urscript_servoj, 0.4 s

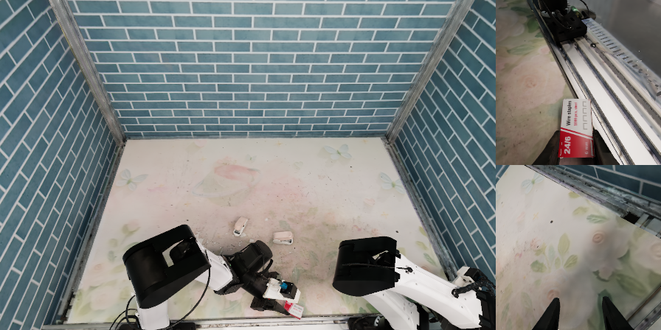R joints -113 42 25 -76 -48 -62, 89 -414 96, 69 -25 -67, -63 -67 -39, 41. L joints -59 102 30 24 45 38, 68 -43 21, -37 -76 -53, -90 43 1, 31. Camera -142 87 880, 64 -3 -77, -3 -100 2
servoj([-1.9700, 0.7371, 0.4340, -1.3232, -0.8334, -1.0817]) # right
rq_move(144) # right
servoj([-1.0282, 1.7840, 0.5158, 0.4202, 0.7858, 0.6661]) # left
rq_move(171) # left

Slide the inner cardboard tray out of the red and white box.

servoj([-1.6745, 0.9182, 0.4818, -1.3029, -0.8623, -1.0377]) # right
rq_move(146) # right
servoj([-1.0330, 1.6769, 0.5166, 0.3873, 0.7515, 0.5815]) # left
rq_move(174) # left
